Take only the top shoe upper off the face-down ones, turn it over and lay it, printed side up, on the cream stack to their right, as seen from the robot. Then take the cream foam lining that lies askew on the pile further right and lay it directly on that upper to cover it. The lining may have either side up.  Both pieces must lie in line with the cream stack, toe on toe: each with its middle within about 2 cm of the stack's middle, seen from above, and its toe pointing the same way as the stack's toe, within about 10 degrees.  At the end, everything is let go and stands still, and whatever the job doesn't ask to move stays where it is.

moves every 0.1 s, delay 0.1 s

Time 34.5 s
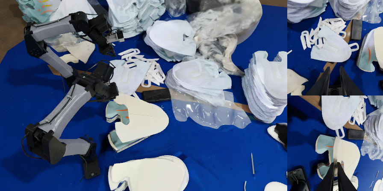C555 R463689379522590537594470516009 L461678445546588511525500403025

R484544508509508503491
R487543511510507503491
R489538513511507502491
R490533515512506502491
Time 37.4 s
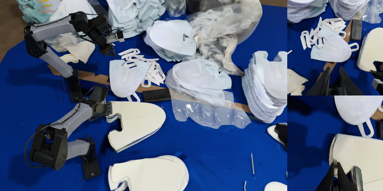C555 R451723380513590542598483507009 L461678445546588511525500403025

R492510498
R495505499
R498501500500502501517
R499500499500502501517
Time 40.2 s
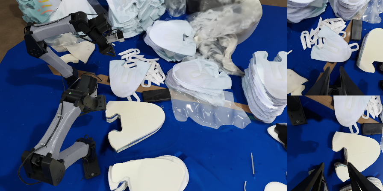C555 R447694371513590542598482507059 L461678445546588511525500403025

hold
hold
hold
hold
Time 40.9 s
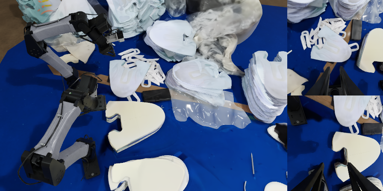C555 R447694371513590542598482507059 L461678445546588511525500403025

done
